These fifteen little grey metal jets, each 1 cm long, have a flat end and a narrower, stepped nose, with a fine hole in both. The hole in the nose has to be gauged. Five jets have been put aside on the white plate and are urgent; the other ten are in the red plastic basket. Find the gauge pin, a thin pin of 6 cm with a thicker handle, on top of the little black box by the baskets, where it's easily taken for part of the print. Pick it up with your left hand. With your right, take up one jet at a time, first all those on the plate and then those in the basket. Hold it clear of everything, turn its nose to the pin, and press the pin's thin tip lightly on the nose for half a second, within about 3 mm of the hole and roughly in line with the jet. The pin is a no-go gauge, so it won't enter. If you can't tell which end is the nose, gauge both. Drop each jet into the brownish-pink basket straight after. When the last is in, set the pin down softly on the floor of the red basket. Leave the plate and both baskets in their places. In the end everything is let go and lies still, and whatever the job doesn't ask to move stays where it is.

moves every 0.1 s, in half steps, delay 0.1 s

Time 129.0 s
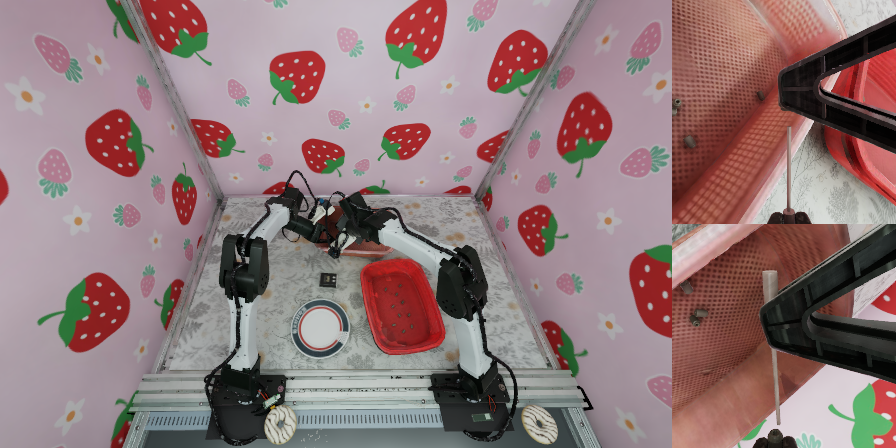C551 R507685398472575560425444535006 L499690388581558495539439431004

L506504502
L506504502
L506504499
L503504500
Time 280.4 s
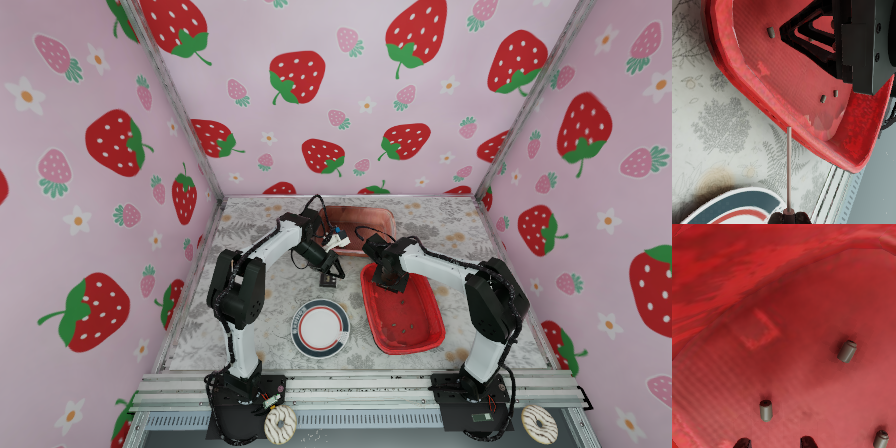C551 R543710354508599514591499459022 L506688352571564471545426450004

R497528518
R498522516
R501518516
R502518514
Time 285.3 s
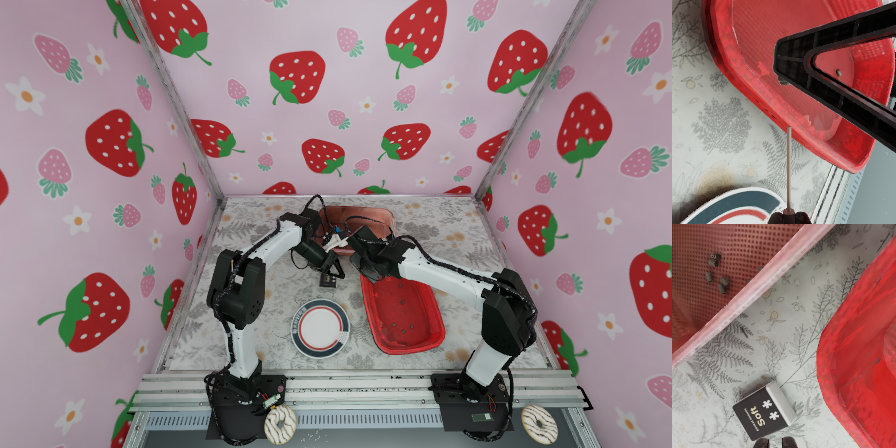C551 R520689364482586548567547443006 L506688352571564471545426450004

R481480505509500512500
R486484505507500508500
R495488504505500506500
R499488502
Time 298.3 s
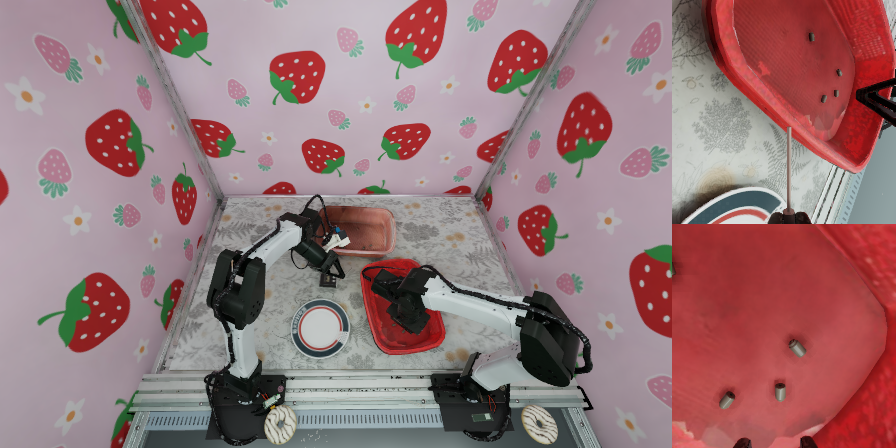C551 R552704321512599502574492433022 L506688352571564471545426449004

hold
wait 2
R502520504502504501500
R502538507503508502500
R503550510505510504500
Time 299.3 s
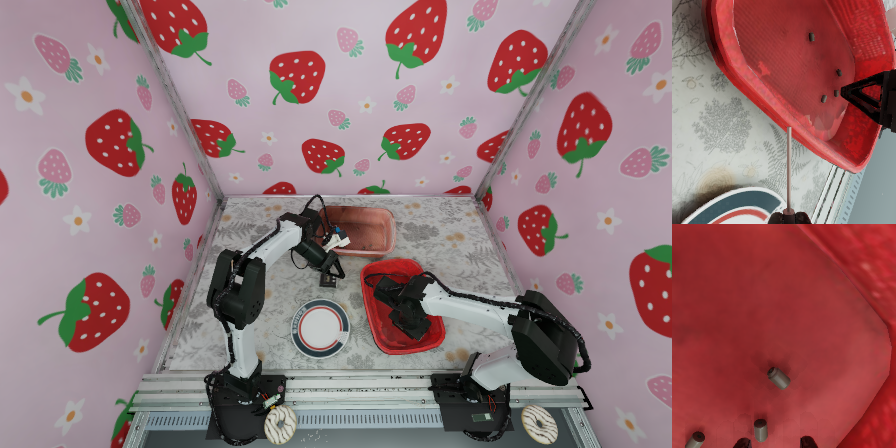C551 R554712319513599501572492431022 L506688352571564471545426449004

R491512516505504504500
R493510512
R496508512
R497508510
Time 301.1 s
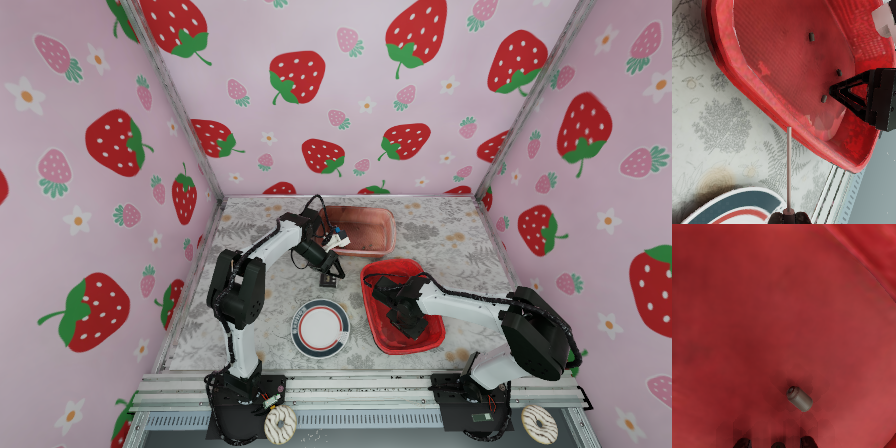C551 R553715321512599502570493429022 L506688352571564471545426449004

R500500500498498499484
R502500497498498499493
R504498495
R504498495
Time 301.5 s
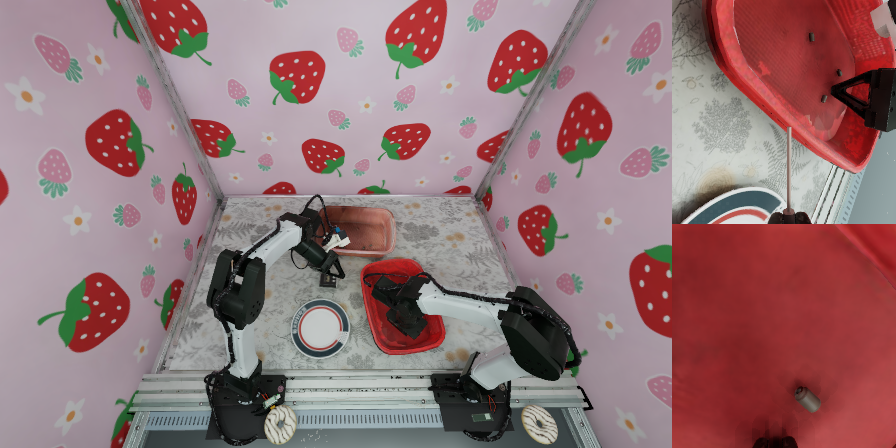C551 R553715322512599503570494429006 L506688352571564471545426449004

R504498495
R504498495497498498506
R504498495
R504498495
R504498495
hold
R496500502
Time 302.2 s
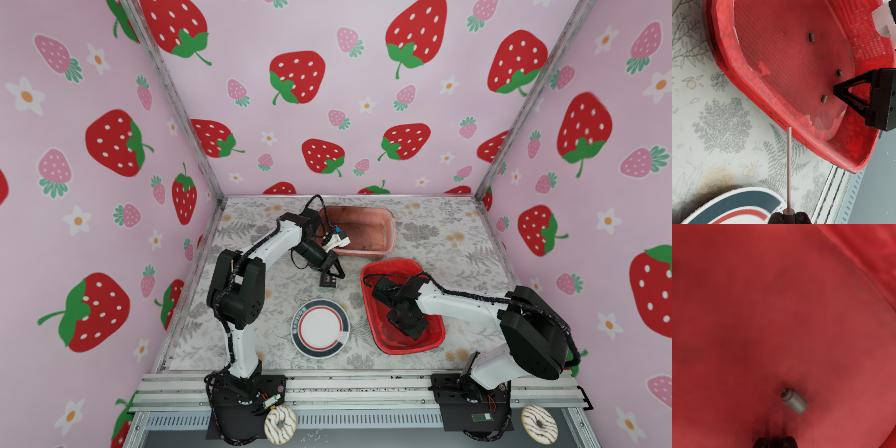C551 R554715321514599501570491430006 L506688352571564471545426449004

R492500507
R492500507
R492500507
R492500507
R492500507
R492500507
R494500505
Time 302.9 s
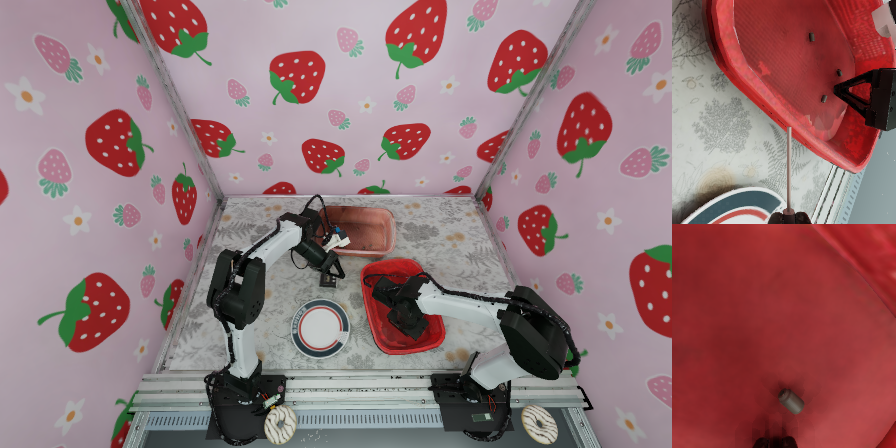C551 R554715321514599501571490430006 L506688352571564471545426449004

R495500504
R495498504
R495498504
R495500504
R495500504
R495500504
R495500504
R495498504
R495480504
R494460505503502502500
R488414516510502507500
R490376523513502510500
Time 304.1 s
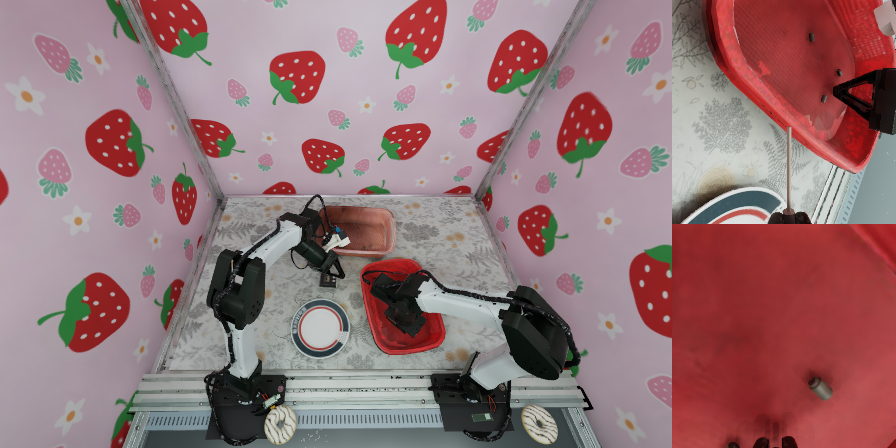C551 R551712323510599504571496430006 L506688352571564471545426449004

R478362549519502515500
R470370570525504517500
R466414587526504515500
R462448599529504515500
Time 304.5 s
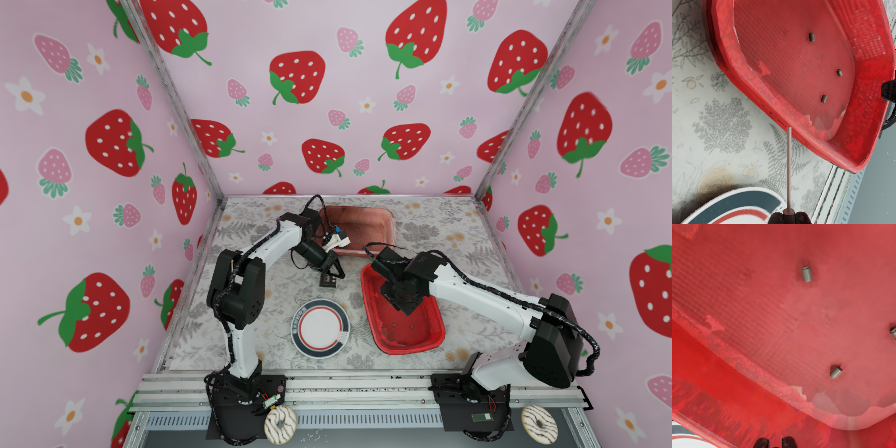C551 R541690335493598519568518429006 L506688352571564471545426449004

R454484611532502514500
R441496621537500518500
R431494621540498520500
R428486621541498521500
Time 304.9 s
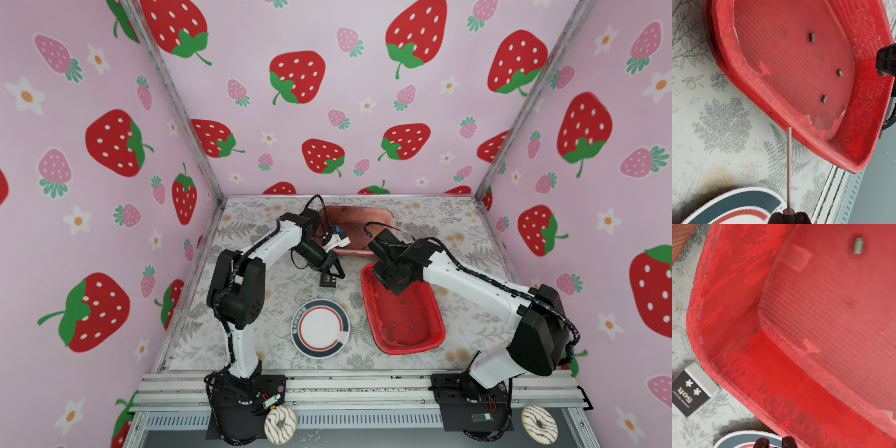C551 R534688351486594531563533430006 L506688352571564471545426449004

R429480600537494518500
R434478580532492514500
R442480546524490508500
R449482521518488503500
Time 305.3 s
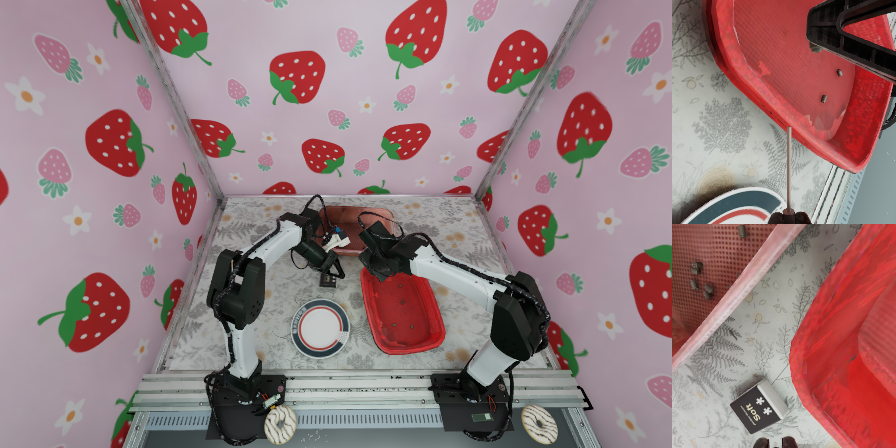C551 R524688364477587543561548437006 L506688352571564471545426449004

R460484503512490501500
R464486491508488499500
R473490489507490498500
R480492493507494498500
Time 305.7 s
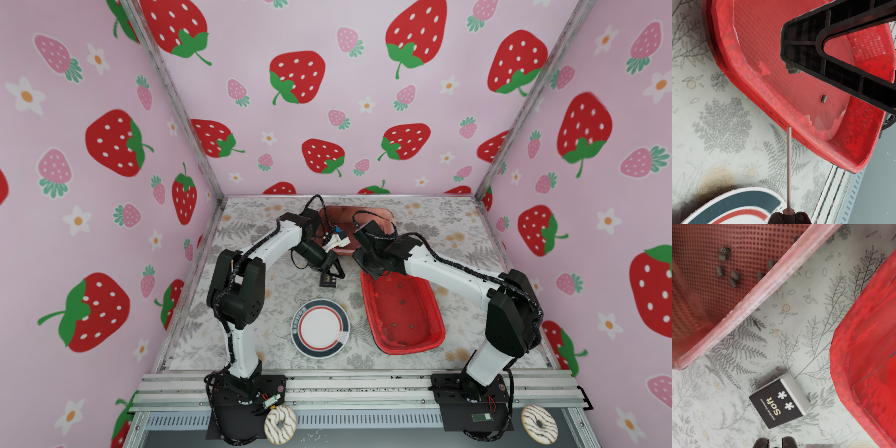C551 R519687365473585545563551441006 L506688352571564471545426449004

R488494496507496498500
R491494498507496498500
R493494500506498499500
R493494500504498498500
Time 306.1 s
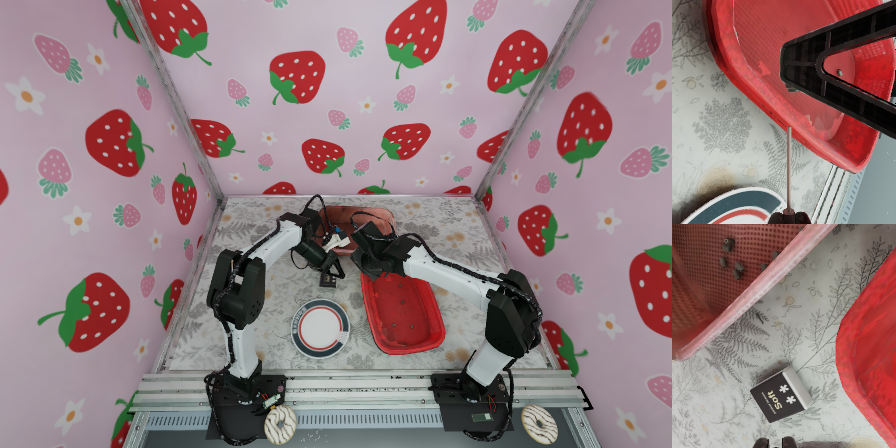C551 R518687364473585545564551442006 L506688352571564471545426449004

R493494500
R496494499
R497496500
hold
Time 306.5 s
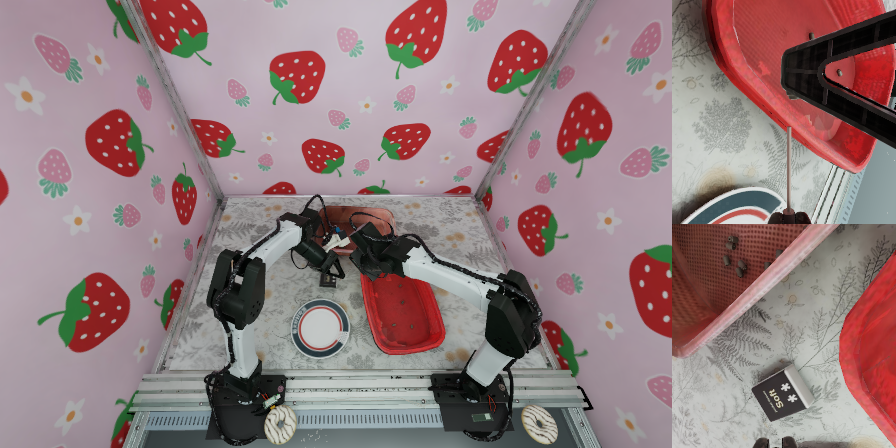C551 R517686364473584546564552444006 L506688352571564471545426449004

hold
hold
hold
hold
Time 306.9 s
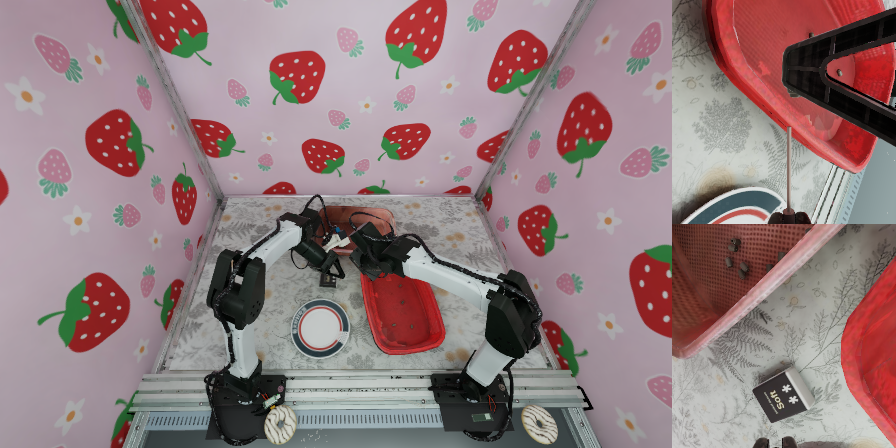C551 R517686364473584547565552444006 L506688352571564471545426449004

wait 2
L506498502
L509498504502500497497
L511498506505502496497
L511498508507502498497
L511498506505502496497
L509498504
L508498503
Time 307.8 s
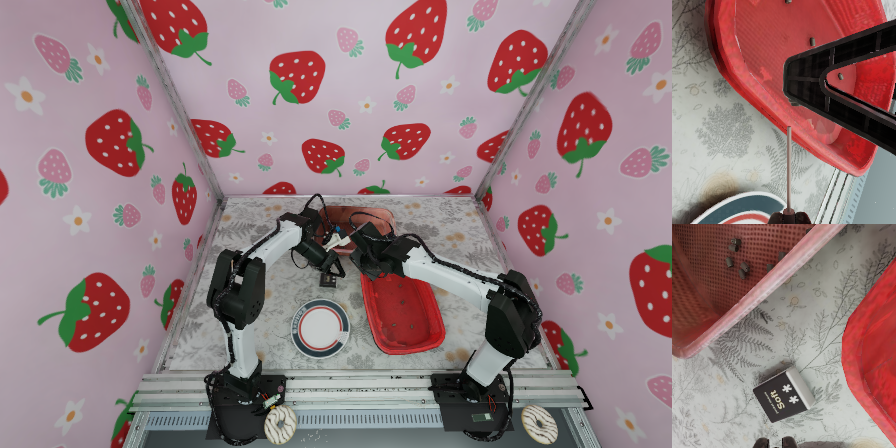C551 R517686364473584547565552444006 L507688353572564472544427448004

L507498500
L507498500
L507498500
L504498501
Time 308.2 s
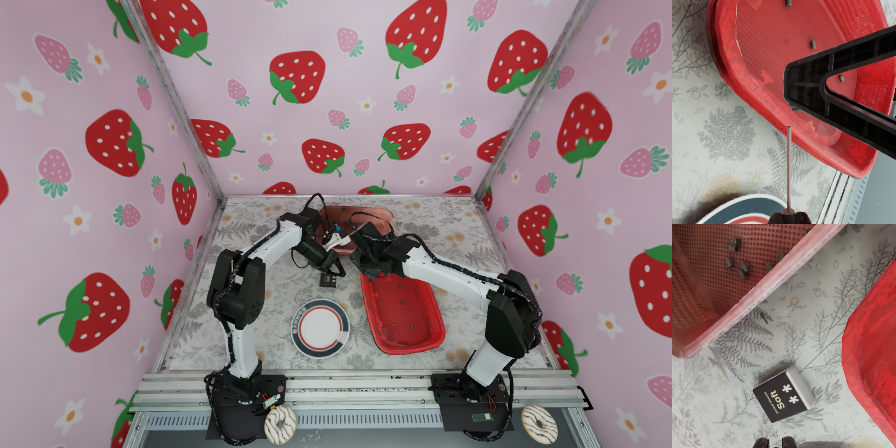C551 R517686364473584547565552444006 L507688353572564473544427447004

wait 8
L503498500
L504496501
L506498502502500497497
L508498506
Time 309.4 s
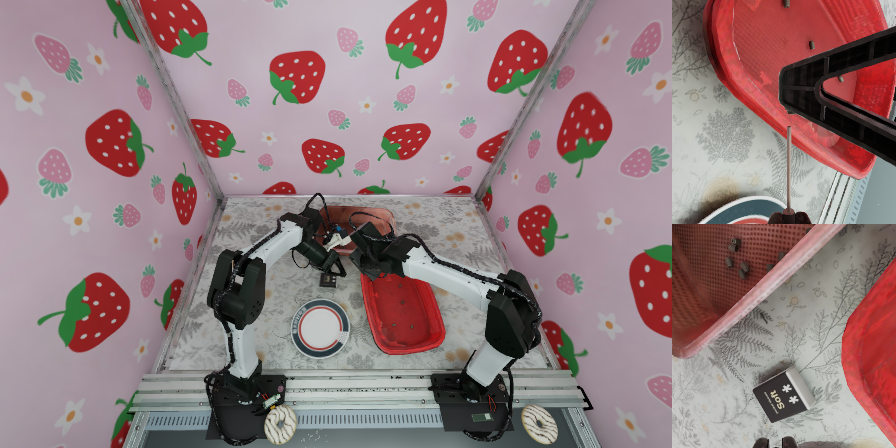C551 R517686364473584547565552444006 L508688353572564473544428447004

L508498509507500498497
L508500509507500498497
L507500508
L502500507
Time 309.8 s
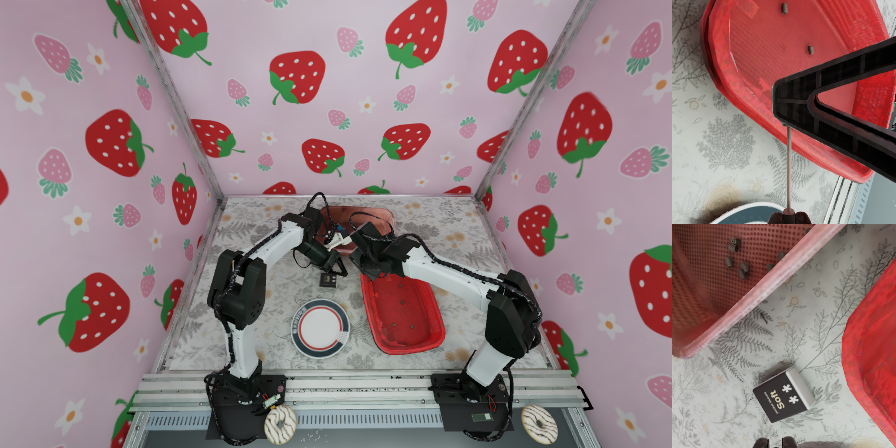C551 R517686364473584547565552444006 L509688353573564474542428445004

L501500506
L501500506
L501500506
L501500506
L501500506
L501500506
L502500504
L502500504
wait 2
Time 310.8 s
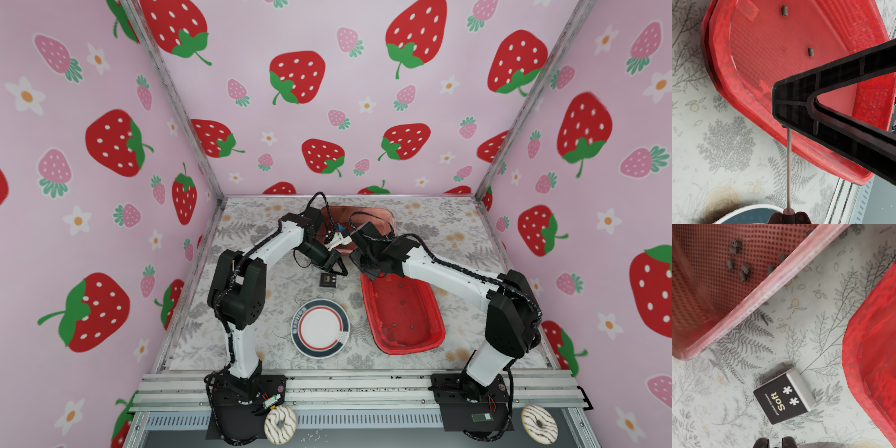C551 R517686365474584547565552444006 L509688354573564474543428445004

R503500502 L491500498496498502497
R507500508 L482502494492496504497
R523500525 L479502491488496506497
R539502542 L478502486485496506497
R556502575496510499500 L478502486485496506497
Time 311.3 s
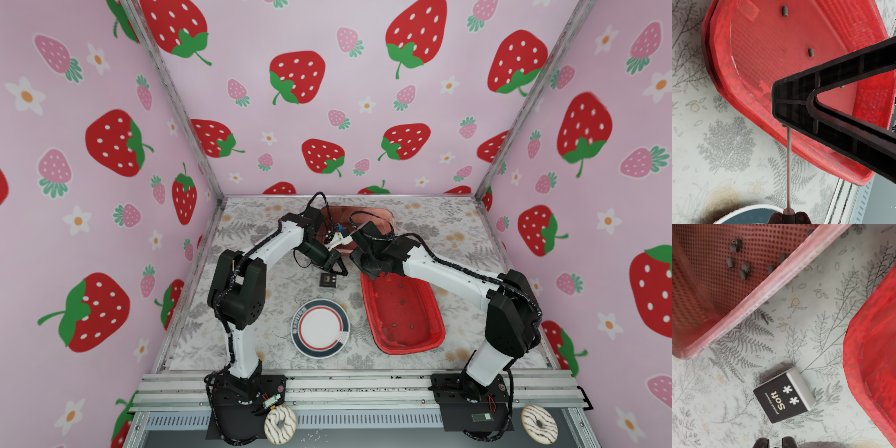C551 R518686366473584546565552444006 L509688354573564474543428445004

R568502602493518500500 L479502484485496506497
R562502620488526499500 L483502482488498506497
R556506618485530496500 L486502482488500506497
R539510600484526495500 L489502482488500506497
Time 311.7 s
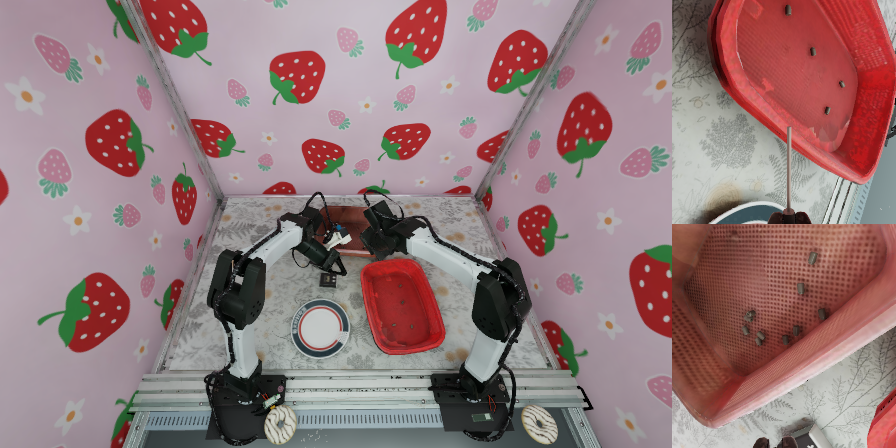C551 R527685384476585547557551436006 L508688354573564474544428446004

R531514579484524495500 L489502482488500506497
R528516549485518496500 L489500482489500504497
R527514531488514496500 L488502483489500504497
R524512511489510494517 L489502484489500504497
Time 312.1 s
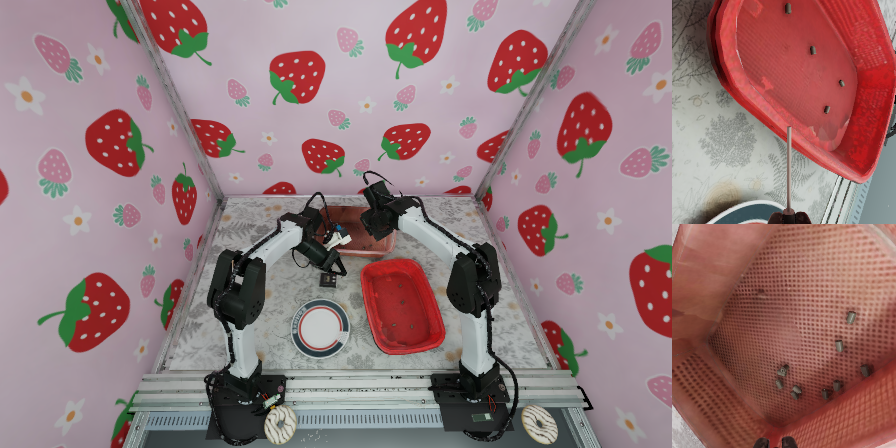C551 R528686398481587546551549429006 L508688354573564474544428446004

R522508504492508497517 L491500483489500504497
R521508499492506497510 L489500482489500504497
R522510497495506496500 L491500486492500504497
R520508500495506496500 L493500490493500502497
